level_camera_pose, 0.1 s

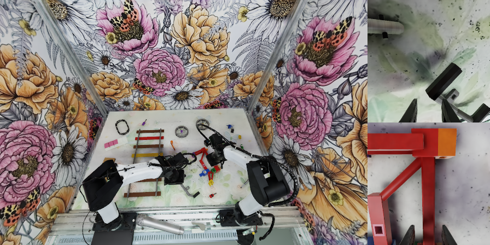R 170 849 397, -11 97 21, 89 0 46, 31. L -29 848 273, 28 96 0, 96 -28 -5, 28. Camera 885, 0 77 63, 100 0 0
R542712349489597521589500546031 L493712318528596500596472495028

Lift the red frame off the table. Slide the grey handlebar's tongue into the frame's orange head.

R542714351488597522589500546030 L494714319529596501596471495028
